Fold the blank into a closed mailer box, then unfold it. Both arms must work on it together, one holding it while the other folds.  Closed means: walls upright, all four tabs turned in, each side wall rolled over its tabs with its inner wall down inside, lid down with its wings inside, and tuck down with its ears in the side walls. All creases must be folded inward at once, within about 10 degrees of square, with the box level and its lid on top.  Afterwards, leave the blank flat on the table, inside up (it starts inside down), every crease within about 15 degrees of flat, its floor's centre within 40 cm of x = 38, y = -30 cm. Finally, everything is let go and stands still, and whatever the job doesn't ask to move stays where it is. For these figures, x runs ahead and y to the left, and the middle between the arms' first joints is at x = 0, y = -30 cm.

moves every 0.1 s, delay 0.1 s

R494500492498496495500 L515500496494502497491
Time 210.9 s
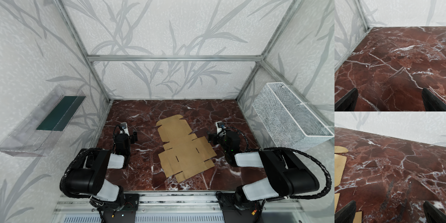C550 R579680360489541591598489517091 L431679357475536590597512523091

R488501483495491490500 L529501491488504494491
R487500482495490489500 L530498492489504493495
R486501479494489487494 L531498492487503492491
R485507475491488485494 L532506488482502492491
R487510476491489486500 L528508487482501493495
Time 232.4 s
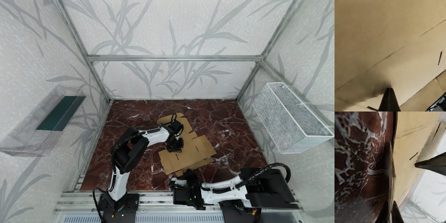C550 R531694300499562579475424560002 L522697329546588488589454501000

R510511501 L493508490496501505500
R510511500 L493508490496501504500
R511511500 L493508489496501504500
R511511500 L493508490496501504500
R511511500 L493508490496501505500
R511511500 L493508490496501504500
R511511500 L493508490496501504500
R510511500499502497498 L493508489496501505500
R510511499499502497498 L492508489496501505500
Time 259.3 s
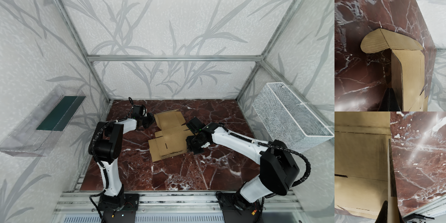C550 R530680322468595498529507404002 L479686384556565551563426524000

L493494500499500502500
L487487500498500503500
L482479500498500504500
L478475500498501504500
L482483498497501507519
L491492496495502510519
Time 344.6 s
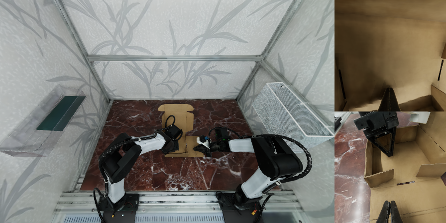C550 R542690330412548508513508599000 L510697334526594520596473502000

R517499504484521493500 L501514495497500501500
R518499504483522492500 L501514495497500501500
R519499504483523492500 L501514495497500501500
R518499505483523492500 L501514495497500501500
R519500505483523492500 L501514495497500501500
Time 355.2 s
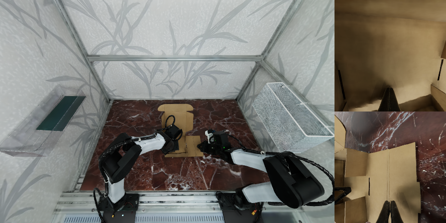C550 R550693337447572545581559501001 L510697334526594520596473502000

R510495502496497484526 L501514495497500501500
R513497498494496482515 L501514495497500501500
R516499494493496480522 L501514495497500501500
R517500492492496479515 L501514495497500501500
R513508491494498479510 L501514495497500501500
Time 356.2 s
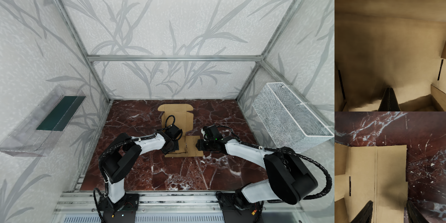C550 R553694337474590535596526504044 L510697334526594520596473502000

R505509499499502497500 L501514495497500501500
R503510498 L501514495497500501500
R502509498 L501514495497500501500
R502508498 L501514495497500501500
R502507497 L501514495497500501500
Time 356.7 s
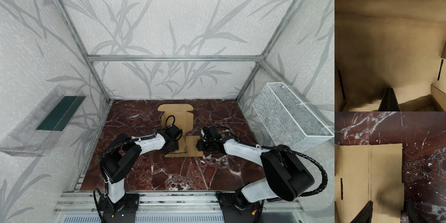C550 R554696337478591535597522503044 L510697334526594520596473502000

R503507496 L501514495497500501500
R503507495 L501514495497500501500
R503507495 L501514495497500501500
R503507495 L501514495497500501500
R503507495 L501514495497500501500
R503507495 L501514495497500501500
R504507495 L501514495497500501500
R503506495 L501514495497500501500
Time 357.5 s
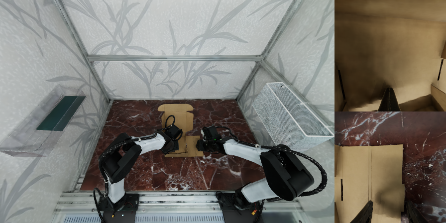C550 R554696338478591536597522504044 L510697334526594520596473502000

R503506495 L501514495497500501500
R503506495 L501514495497500501500
R503506494 L501514495497500501500
R501504495 L501514495497500501500
R498503495498500501500 L501514495497500501500
R496502495 L501514495497500501500
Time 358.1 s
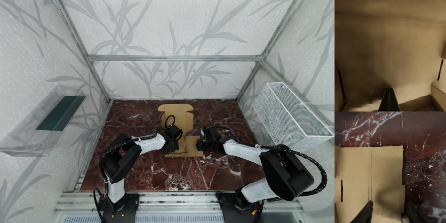C550 R554696338478590537597522504044 L510697334526594520596473502000

R494501496498500502500 L501514495497500501500
R493501496498500503500 L501514495497500501500
R493500497498499504500 L501514495497500501500
R493500497498499504500 L500514495497500501500
R492500497498499504500 L500514495497500501500
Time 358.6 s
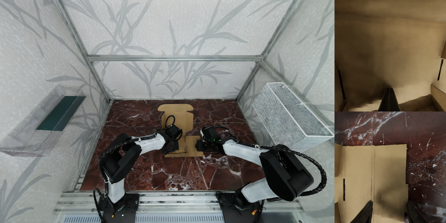C550 R553696338477590536597523504044 L510697334526594520596473502000

R493500497498499504500 L501514495497500501500
R494500498498499503500 L501514495497500501500
R495499499499500503500 L501514495497500501500
R494499500499499503500 L501514495497500501500
R494498500499499504500 L501514495497500501500
R493497501500499504500 L501514495497500501500
R493495501499500504500 L501514495497500501500
R494494501499500503500 L501514495497500501500
R494492501499500503500 L501514495497500501500
R494490501499499503500 L501514495497500501500
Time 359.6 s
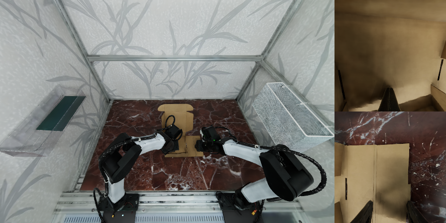C550 R552696337476590536597524504045 L510697334526594520596473502000

R494489500500499503500 L501514495497500501500
R494487500500499503500 L501514495497500501500
R494484501 L501514495497500501500
R494479501500500502500 L501514495497500501500
R494476502 L501514495497500501500
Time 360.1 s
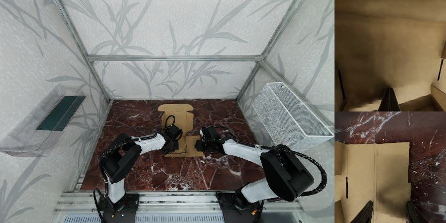C550 R552695337477591534597523504045 L510697334526594520596473502000

R494475502501501502500 L501514495497500501500
R500482501502502506500 L501514495497500501500
R505490500502503511500 L501514495497500501500
R509495499502503515500 L501514495497500501500
R511498500502503517500 L501514495497500501500
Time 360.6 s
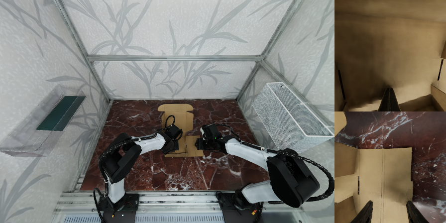C550 R552691337473589536596527503045 L510697334526594520596473502000

R503497502504501519500 L501514495497500501500
R497495504506500520500 L501514495497500501500
R494494505507499520500 L501514495497500501500
R493492506508499520500 L501514495497500501500
R494491507508500521495 L501514495497500501500
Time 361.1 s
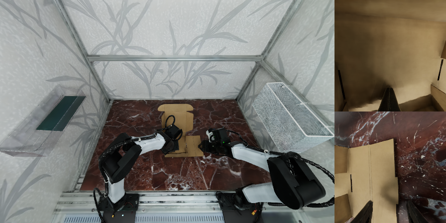C550 R557695336460583538590544498045 L510697334526594520596473502000

R494493507507500521495 L501514495497500501500
R488493505506500519495 L501514495497500501500
R482493504505500517500 L501514495497500501500
R482494502504500514500 L501514495497500501500
R482491501502499510500 L501514495497500501500
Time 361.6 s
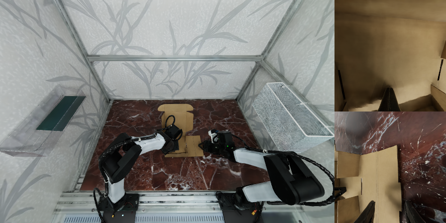C550 R555695337446571544579561500039 L510697334526594520596473502000

R484489500501499507500 L501514495497500501500
R487490500501499504485 L501514495497500501500
R491492501501499501485 L501514495497500501500
R494493503502500499480 L501514495497500501500
R496494504503500497487 L501514495497500501500
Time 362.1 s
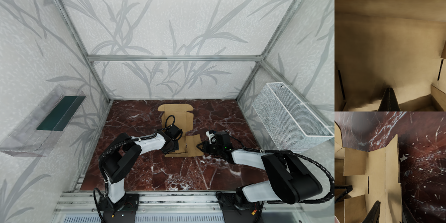C550 R551694336443570543577564500021 L510697334526594520596473502000

R497494505503500497481 L500514495497500501500
R498494505502500496487 L501514495497500501500
R501494506502501497500 L500514495497500501500
R502495506502502498500 L500514494496500501500
R502495505 L500514494497500501500
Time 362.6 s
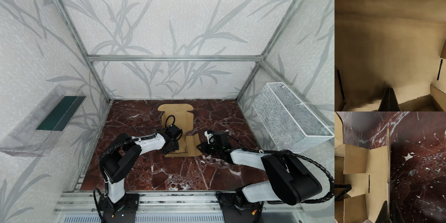C550 R549694336444571543579561502002 L510697334526594520596473502000

R502495505 L500514494497500501500
R502495505 L501514494496500501500
R502495505 L500514494496500501500
R502495505 L501514494496500501500
R502495505 L501514494496500502500
R502495505 L501514493496500502500
R501495505 L500514494496500502500
R501495505 L500514494496500502500
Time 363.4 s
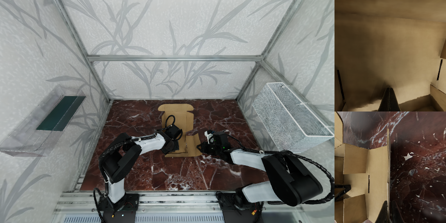C550 R549694336445572543580560502002 L510697334527594520596473502000

R501495505 L499514494496500502500
R501495505 L499514494496500502500
R501495505 L499514494496500502500
R501495505 L499514493496500502500
R501495505 L500514493496500502500
R500496505 L499514493496500502500
R499496505 L499514494496500502500
R499496505 L499514494496500502500
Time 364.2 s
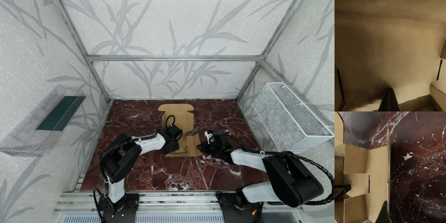C550 R550694336445572543580560501002 L510697334527594520596472501000

R499496505 L499514493496500502500
R499496505 L499514493496500502500
R499496505 L499514493496500502500
R499496505 L499514493496500502500
R499496505 L499514493496500502500
R499497504 L499514493496500502500
R498497504502500493499 L499514493496500502500
R496497503502500485499 L499514493496500502500
R496497502502501478499 L499515493496500502500
R496497501502502476499 L499514492496500502500
R496498500502501476499 L499515492496500502500
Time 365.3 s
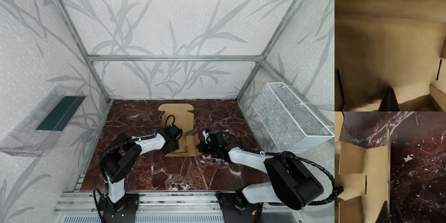C550 R549694336458580544589546502002 L510697335527594521596472502000

R497498500502501476499 L498515492496500503500
R496497500501501478499 L498515493496500503500
R495497500501501480499 L498515493496500503500
R495496500501500482499 L498515493496500503500
R495496500501500483499 L498515493496500503500
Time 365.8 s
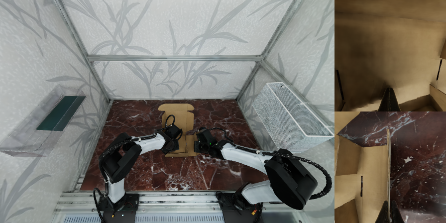C550 R548692336482587545598519502002 L510697335527594521596472502000

R494496500501500483499 L498515493496500503500
R494496500501500482499 L498515493496500503500
R494496500501500482499 L498515493496500503500
R494496500501499482499 L498515493496500503500
R496498500501499490514 L498515493496500503500
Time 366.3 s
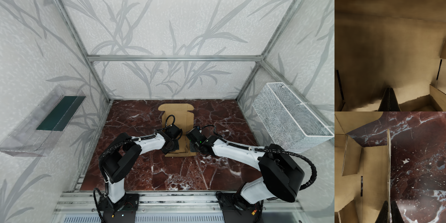C550 R546689336503589545600496501002 L510697335527594521596472502000

R497501500501499497511 L498515493496500503500
R500504498499500501519 L498514493496500502500
R504508493496500502511 L498514492496500502500
R505501486495499503507 L498514493496500503500
R505493479495499504500 L498514492496500503500
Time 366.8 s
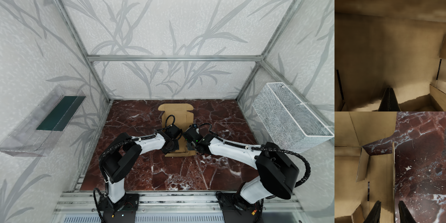C550 R543685339506586550600493501023 L510697335527594521596472502000

R505487473494498505500 L498514492496500503500
R507488469492498504500 L498514492496500502500
R513505474488497508496 L498514493496500502500
R517519480485496512500 L498514493496500503500
R520529486483495516491 L498514492496500503500
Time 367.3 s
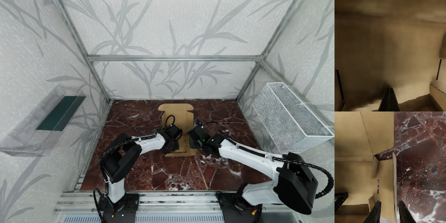C550 R542674337496584555600504500022 L510697335527594521596472502000

R516529491484493520493 L498514492496500502500
R507525492486490523492 L498514493496500503500
R503522493487489525495 L498514493496500503500
R494525489490488527500 L498514493496500502500
R488529485492488528500 L498514493496500503500
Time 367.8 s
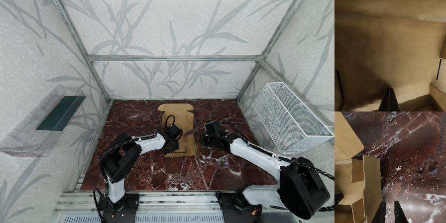C550 R554681341476586544595530494009 L510697335527594521596472502000

R483535481492487529500 L498514492496500503500
R481535483493488529500 L498514492496500502500
R482533486494489530491 L498514493496500502500
R482529486496490531491 L498514492496500503500
R476518487497490524500 L498514492496500503500
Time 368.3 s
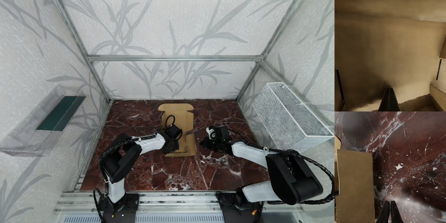C550 R553693340449577538582557496000 L510697335527594521596472502000

R471508487499491517500 L498514493496500503500
R467500488499492511500 L498514493496500502500
R469503484497493508500 L498514493496500502500
R476504481494495505500 L498514492496500503500
R482502482493496503500 L499514492496500503500
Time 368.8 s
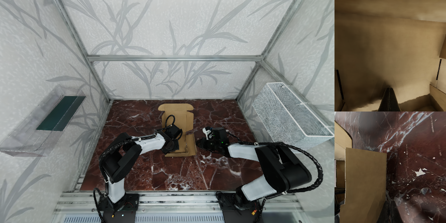C550 R545693341436567539573569502000 L510697335527594521596472502000

R482499483493497502500 L498514492496500502500
R479495485494497502500 L498514493496500503500
R480496485495496502500 L498514493496500503500
R484500485494497502500 L498514493496500502500
R492505485494497501500 L498514492496500502500
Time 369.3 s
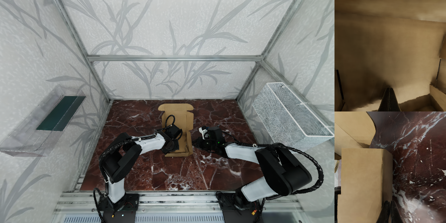C550 R539690340435566538572570502000 L510697335527594521596472502000

R492506485494497501500 L498514492496500503500
R490505486495496501500 L498514492496500503500
R490505486495496501500 L498514493496500503500
R492505486495496501500 L498514492496500502500
R494506486495496501500 L498514493496500502500
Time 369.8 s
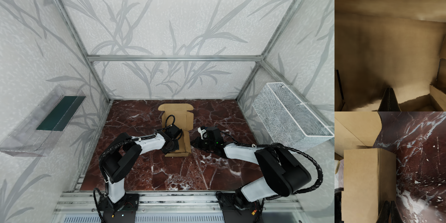C550 R537690340436566538572570500000 L510697335527594521596472502000

R495506486495495501500 L498514493496500503500
R495506486495495501500 L498514492496500503500
R495506486495495501500 L498514492496500502500
R495506486495495501500 L498514493496500503500
R495506485495495501500 L498514493496500503500
R495506485495495501500 L498514492496500503500
R495506485495495501500 L498514493496500502500
R495506485495495501500 L498514492496500503500
R495507485495495501500 L498514492496500503500
R496506486495495501500 L498514492496500503500
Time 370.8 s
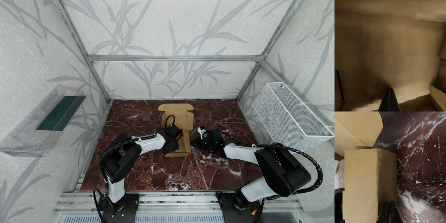C550 R537690340436567538572569500000 L510697335527594521596472502000

R497506488496496501500 L498514492496500503500
R497505489497496501500 L498514493496500502500
R497505490497497501500 L498514493496500502500
R498505490497497501500 L498514492496500503500
R498505491497497501500 L498514492496500503500
R498505491497497501500 L498514492496500502500
R498505491497497501500 L498514492496500503500
R498505491497497501500 L498514493496500503500
R498505491497497501500 L498514493496500503500
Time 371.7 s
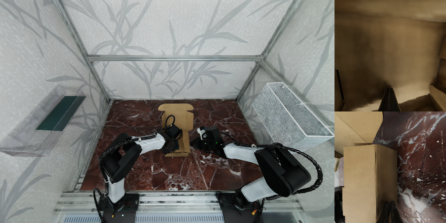C550 R536690339435567536572570500000 L510697335527594521596472502000

R498505491497497501500 L498514493496500502500
R499505492497498500500 L498514492496500503500
R500505493 L498514492496500503500
R501506494 L498514492496500502500
R501505495 L498514493496500502500
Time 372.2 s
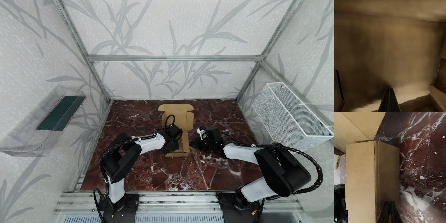C550 R535690338433566534571571500000 L510697335527594521596472502000

R501505495 L498514493496500503500
R501505496 L498514492496500503500
R501505496 L499500496498500501500
R501505496 L500486500500500500500
R506499498500500498514 L499474499
R511493500502502496507 L498463497
R508486500504503492512 L500452498
R504481501506505489506 L502445501503501497500
R500482500506506487517 L491451505507499492500
